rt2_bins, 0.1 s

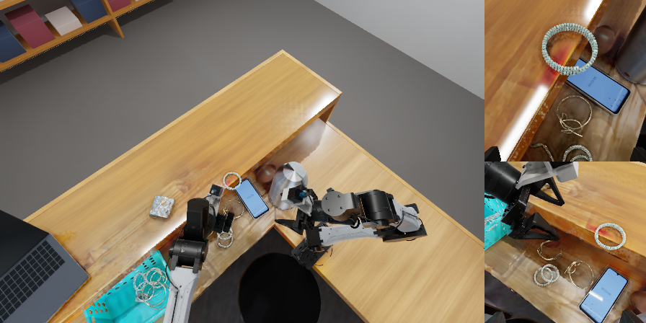R 146 -204 386, 72 47 -52, 54 -84 -1, 79. L 308 -83 273, 35 -63 -69, -88 -46 -3, 93. Camera 68 21 1092, 34 -30 -89, -67 -75 0

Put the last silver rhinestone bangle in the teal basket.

0 128 128 128 128 128 128 41 130 122 128 127 128 128 2
